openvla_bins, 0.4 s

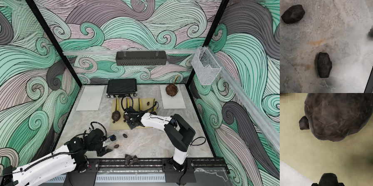R -58 229 879, -27 32 91, 79 -47 40, 19. L -200 355 764, 50 39 77, 38 70 -60, 58. Camera 880, -1 -65 -76

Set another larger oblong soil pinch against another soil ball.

127 128 129 127 127 128 39 128 128 128 128 128 128 163
